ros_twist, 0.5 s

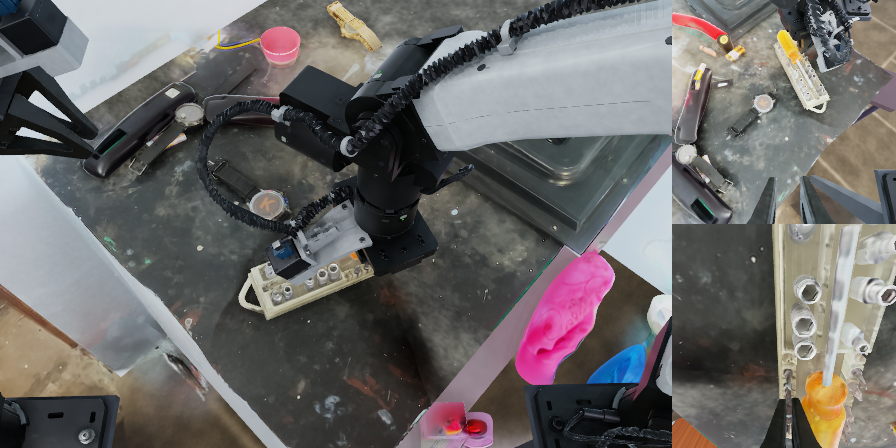R 174 -60 47, 0 0 -100, 92 38 0, 4. L 220 209 195, -2 -71 -70, -100 1 2, 18. Camera -85 -1 569, 50 -3 -87, -3 -100 2

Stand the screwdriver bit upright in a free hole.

right_twist: {linear: {x: -0.001, y: 0.003, z: 0.056}, angular: {x: 0.27, y: -0.04, z: -0.03}}
right_gripper: {position: 0.000}
left_twist: {linear: {x: 0.000, y: 0.000, z: 0.000}, angular: {x: 0.00, y: 0.00, z: 0.00}}
left_gripper: {position: 0.018}
